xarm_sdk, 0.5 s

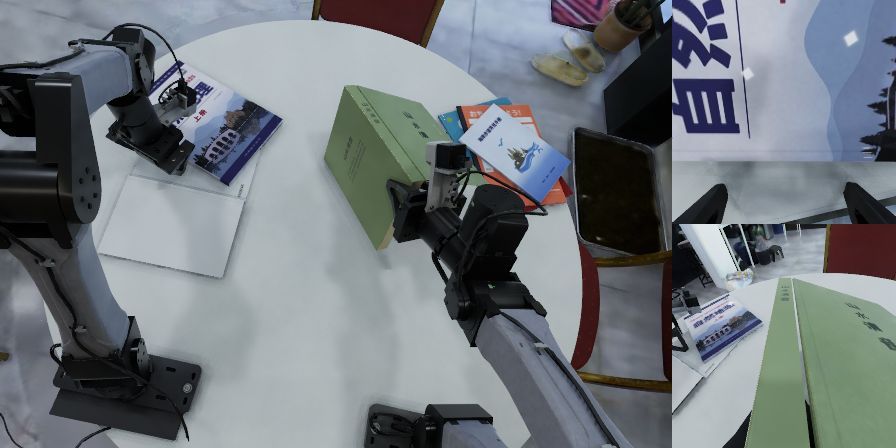R 339 -94 173, 75 53 -40, 49 -85 -20, 22. L 367 321 23, 7 -3 -100, -32 -95 1, 85. Camera -6 21 717, 42 -5 -90, 19 -97 15
right.set_servo_cartesian([338.8, -94.3, 172.7, -153.4, -63.2, 6.2])
right.set_gripper_position(203)
left.set_servo_cartesian([367.4, 321.2, 22.9, 179.6, -4.4, -18.5])
left.set_gripper_position(788)

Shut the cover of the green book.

right.set_servo_cartesian([363.9, -83.9, 203.2, -137.1, -73.2, -10.2])
right.set_gripper_position(163)
left.set_servo_cartesian([367.4, 321.1, 23.1, 179.6, -4.4, -18.4])
left.set_gripper_position(797)
